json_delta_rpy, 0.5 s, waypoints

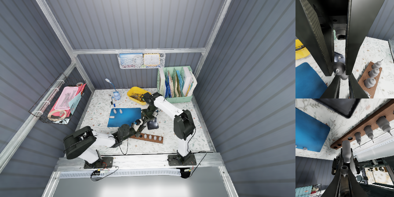R 237 -28 163, -34 47 -82, -82 -57 2, 15. L 230 -30 112, 54 -80 -27, -83 -56 -1, 19. Camera -130 -60 892, 63 -1 -77, -3 -100 -1

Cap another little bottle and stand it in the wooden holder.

{"right": {"position": {"x": -3.1, "y": -2.4, "z": 0.1}, "rotation": {"roll": -0.8, "pitch": -0.3, "yaw": -0.7}, "grip": 0.10}, "left": {"position": {"x": 4.9, "y": -2.5, "z": 0.6}, "rotation": {"roll": -0.2, "pitch": -0.3, "yaw": 0.9}, "grip": 0.16}}
